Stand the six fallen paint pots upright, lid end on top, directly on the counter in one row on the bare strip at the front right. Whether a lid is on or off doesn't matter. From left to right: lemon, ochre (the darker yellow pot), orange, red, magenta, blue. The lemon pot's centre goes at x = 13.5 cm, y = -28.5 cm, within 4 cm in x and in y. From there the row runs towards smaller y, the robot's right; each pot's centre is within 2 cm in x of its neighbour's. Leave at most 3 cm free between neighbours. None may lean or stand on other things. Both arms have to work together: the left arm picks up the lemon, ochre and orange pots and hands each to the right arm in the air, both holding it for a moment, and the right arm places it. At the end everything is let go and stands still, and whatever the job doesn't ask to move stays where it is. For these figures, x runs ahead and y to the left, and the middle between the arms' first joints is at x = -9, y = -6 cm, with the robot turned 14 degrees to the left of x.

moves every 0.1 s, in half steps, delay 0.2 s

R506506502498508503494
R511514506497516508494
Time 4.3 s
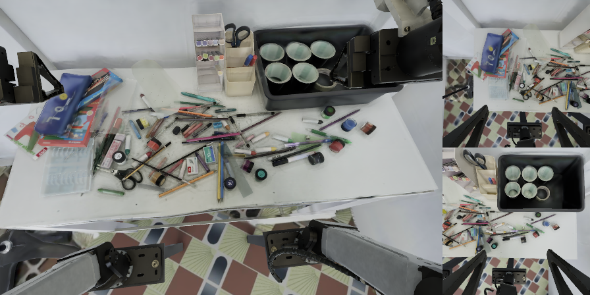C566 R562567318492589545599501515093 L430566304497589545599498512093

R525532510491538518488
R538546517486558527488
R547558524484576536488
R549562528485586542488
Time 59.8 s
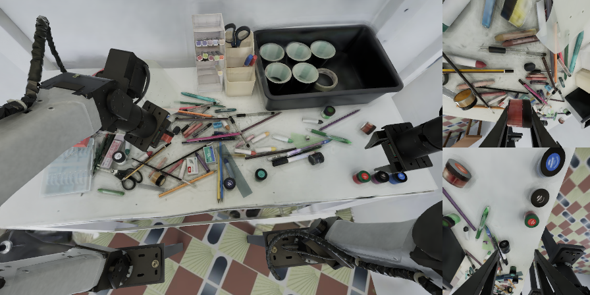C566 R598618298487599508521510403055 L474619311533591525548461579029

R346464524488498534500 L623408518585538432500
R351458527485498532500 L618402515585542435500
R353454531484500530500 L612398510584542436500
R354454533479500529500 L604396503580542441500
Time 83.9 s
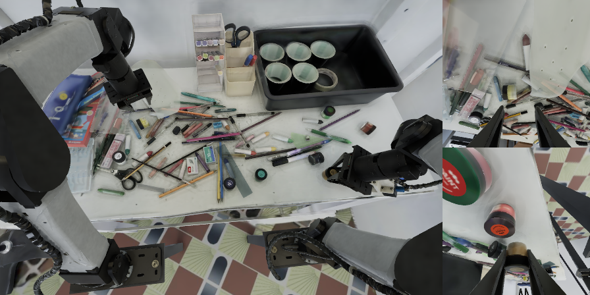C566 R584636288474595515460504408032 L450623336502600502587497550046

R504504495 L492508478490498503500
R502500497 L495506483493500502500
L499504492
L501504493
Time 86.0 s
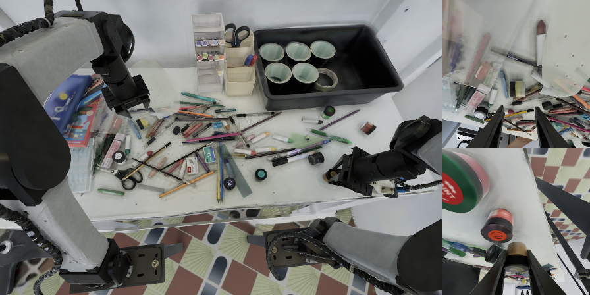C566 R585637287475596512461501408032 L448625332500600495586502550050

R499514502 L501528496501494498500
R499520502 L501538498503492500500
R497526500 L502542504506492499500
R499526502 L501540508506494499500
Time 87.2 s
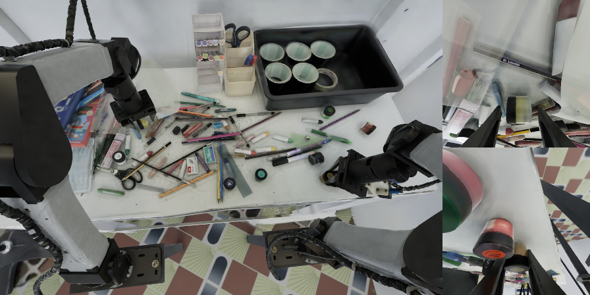C566 R585641287475596512461502408032 L448636331500600496586502551055

R498506499
hold
hold
hold
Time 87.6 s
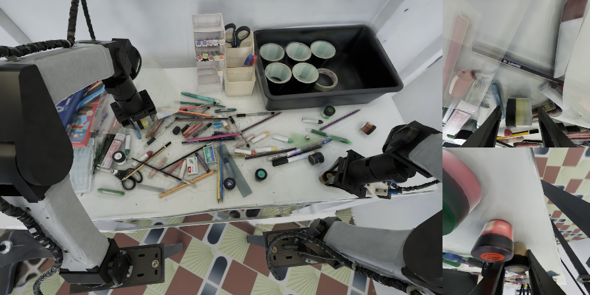C566 R585642287475596512461502408032 L448637331500600496585502553055

R498502499500500500524 L500500500501500498460
R498502499500500500524 L500500500501500498460
R500500500500500500515 L500500500500502500463
L500498500500502500471
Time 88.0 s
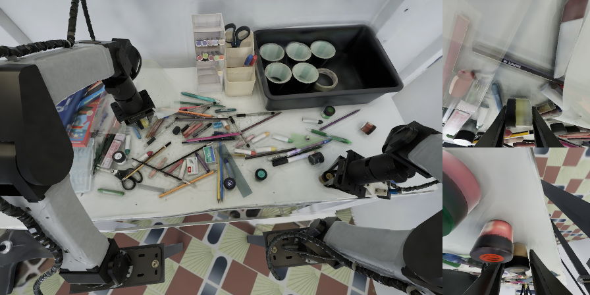C566 R585642287475596512461502408047 L448637331500600496585502553033

L500498500500500500471
L502498501500500500471
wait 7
R499492502 L501490498498500499504
R500488500 L500482497
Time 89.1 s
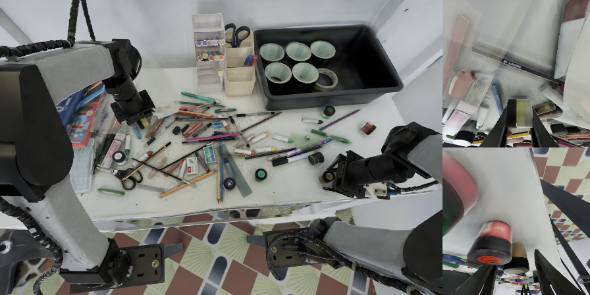C566 R585642287475596512461502408055 L448637331500600496585502553030

R500474500 L501454493496502499500
R500462500 L501430486
R500444500 L509412492504516495500
R497432498 L518404494513532493500
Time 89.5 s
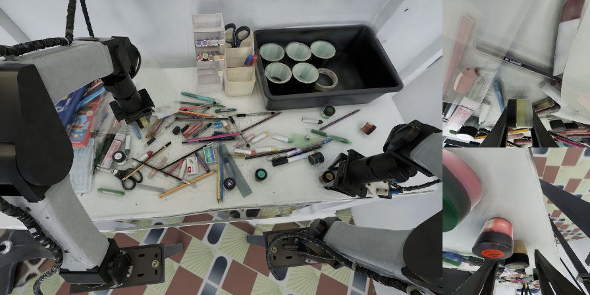C566 R585641287474596512461501408055 L448635331500600494585503553030

R483428499502494501500 L539408503534558489500
R468430502499488504500 L558416513552578485500
R443438511498476509500 L573438501558592485500
R428444517499468512500 L581456498558598485500
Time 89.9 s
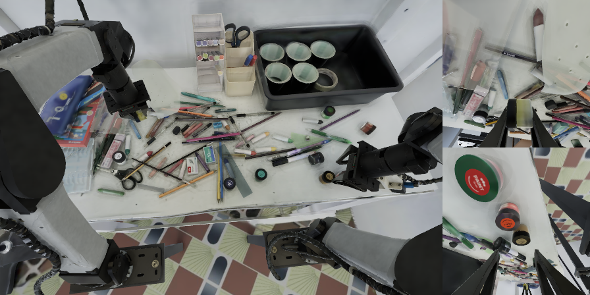C566 R585631289476596514463504407055 L450625330502600500591498541030

R415450524500462516500 L581466498560600489500
R411452526500460516500 L580464502566600491500
R410454531499460517500 L580458505572598493500
R411456532496460518500 L582452506576598494500
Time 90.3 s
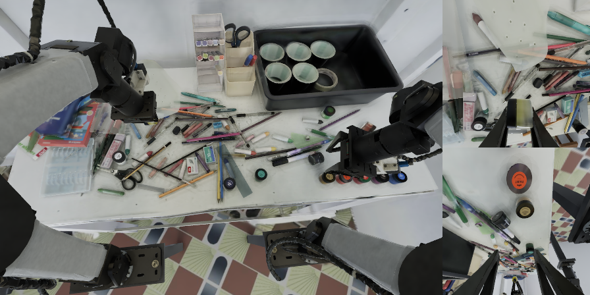C566 R573621295469595508485503401055 L462621323515597518599486491030

R411458532496460518500 L582448509579596496500
R412456530496460518500 L583448507581596498500
R411456529496460518500 L585446506585594499500
R411456529495458516500 L583444505588594501500
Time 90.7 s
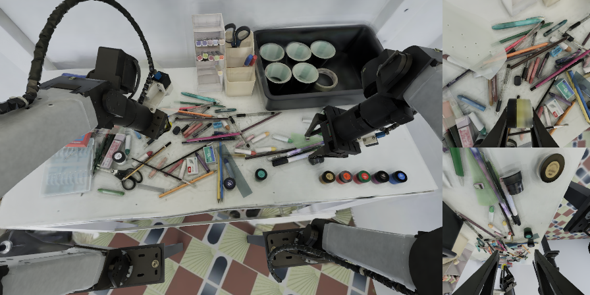C566 R558614303462593499509503400055 L472620317530589534584493446030

R413460523495460516500 L584440503593592502500
R414464519494464513500 L586436504597590503500
R418476504494474511500 L586434501600586503500
R418484497494484508500 L585430499602584504500
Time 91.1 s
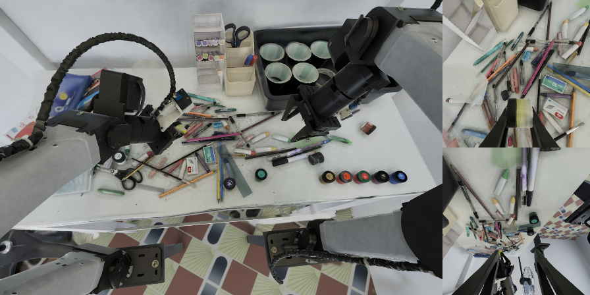C566 R544608310458590489530503405055 L481619313546577545554516417030

R426492490495494506500 L585426496606580505500
R431494491496500505500 L583422495609578504500
R448496497496504505500 L583422489613576502500
R461498505499506504500 L581420488616574502500
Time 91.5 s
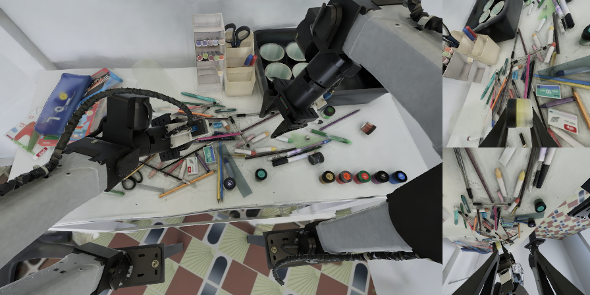C566 R533606310458589484540502408055 L490618310559563550524545414030

R477498510502506504500 L582420483618570502500
R485500509502506504500 L580424479618568502500
R491500508 L578436475610562500500
R492500507 L576442471602556497500
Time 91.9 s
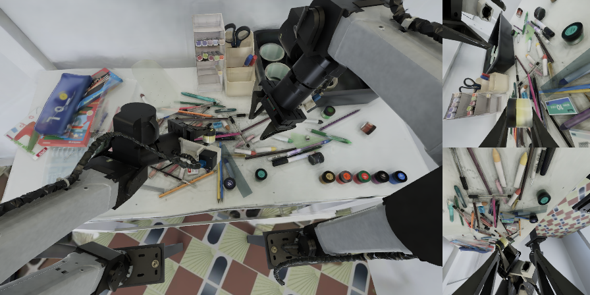C566 R527606309457589483539501408055 L501615307577541549492582443030

R493500505 L579460478579546496500
R493500505 L579476484558538497500
R495500503 L568478495541524497500
R496500502 L556470506532516492500
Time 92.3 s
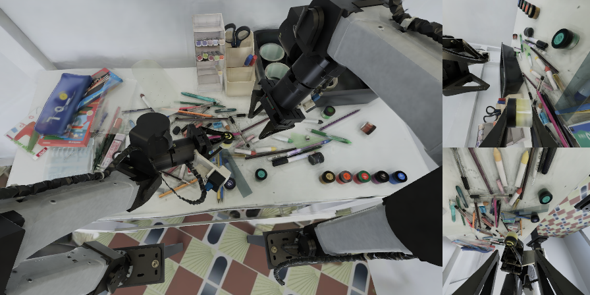C566 R527606309456589484537502407055 L510616304586530541481594471030

L536458513529508490500
L520458513523504490500
L511458509522502492500
L509460507519502492500
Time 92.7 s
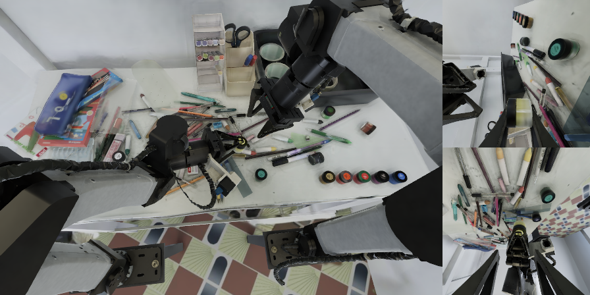C566 R526606310455588485537503407055 L517619303589528536478595480030

L508462506519502492500
L509462505517502491500
L509466505516502492500
L505472504512500494500
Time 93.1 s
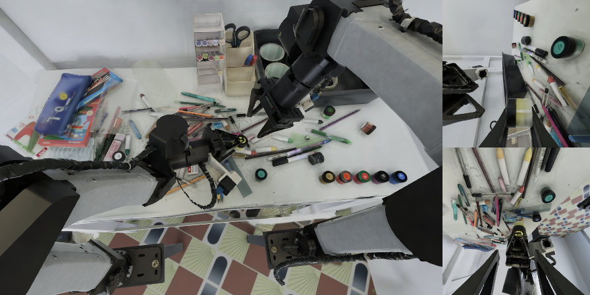C566 R526606310455588485537503407055 L518617304589527536479596482030

L503482502508500496500
L500488500
L500492500
L498496499
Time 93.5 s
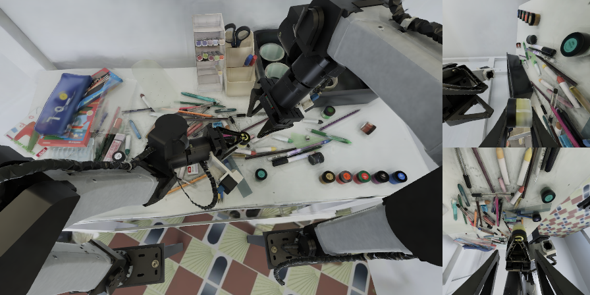C566 R526606310455588485537503407055 L519614304590522537481598488030

hold
hold
hold
hold
